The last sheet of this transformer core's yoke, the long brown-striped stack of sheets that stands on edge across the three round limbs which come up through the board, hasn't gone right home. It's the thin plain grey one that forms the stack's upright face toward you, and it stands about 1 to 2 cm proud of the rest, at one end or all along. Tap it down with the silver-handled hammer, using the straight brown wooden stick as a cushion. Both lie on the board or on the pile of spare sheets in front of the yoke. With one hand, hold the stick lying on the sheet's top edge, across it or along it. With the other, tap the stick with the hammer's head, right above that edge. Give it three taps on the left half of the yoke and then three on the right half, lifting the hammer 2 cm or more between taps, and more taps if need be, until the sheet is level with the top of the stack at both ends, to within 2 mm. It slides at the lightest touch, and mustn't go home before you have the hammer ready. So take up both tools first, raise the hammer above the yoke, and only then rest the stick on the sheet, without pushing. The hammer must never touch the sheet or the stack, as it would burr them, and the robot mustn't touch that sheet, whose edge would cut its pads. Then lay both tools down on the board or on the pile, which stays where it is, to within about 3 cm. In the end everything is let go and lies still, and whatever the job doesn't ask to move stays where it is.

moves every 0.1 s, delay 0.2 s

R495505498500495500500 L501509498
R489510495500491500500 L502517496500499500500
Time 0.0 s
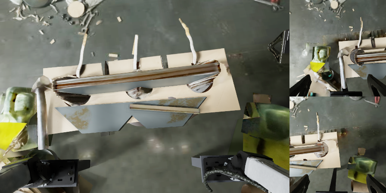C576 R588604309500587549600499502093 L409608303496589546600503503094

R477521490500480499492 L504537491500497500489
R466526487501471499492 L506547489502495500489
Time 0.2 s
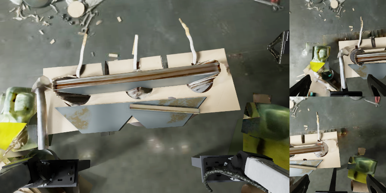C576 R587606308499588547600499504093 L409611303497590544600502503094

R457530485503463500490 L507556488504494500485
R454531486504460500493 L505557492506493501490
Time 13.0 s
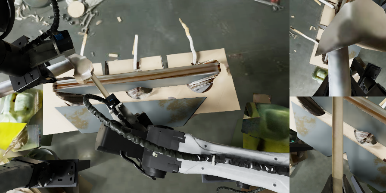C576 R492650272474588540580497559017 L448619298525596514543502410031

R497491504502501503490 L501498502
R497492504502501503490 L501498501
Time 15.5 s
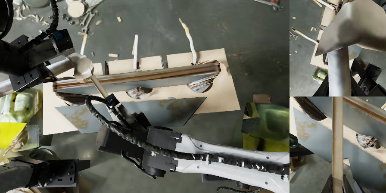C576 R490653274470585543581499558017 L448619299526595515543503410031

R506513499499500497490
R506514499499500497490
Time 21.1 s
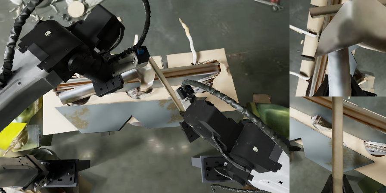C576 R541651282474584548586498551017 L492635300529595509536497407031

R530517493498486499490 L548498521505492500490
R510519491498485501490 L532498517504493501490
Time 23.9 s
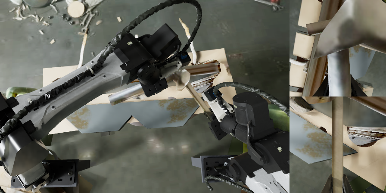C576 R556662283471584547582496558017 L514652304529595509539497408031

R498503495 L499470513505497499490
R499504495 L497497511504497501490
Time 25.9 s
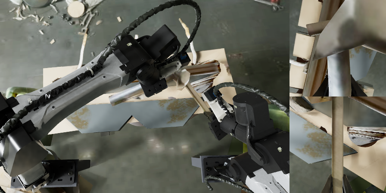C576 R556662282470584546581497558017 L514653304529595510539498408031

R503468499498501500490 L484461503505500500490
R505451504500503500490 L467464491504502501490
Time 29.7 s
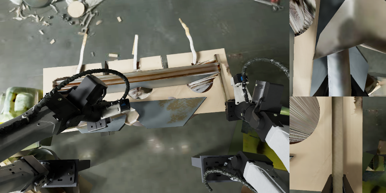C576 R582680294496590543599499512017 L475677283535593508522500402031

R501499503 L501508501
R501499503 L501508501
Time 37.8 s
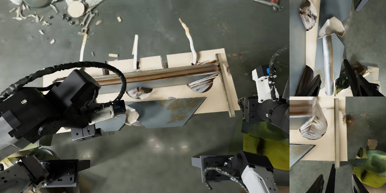C576 R583651289497590544599498510047 L472650274528596506522499402062

L499502499
L499502500
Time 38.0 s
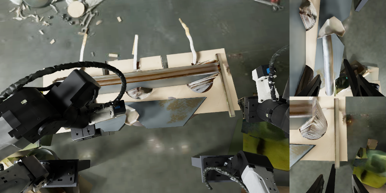C576 R583651289497590544599498510047 L472650274528596506522499402062

done
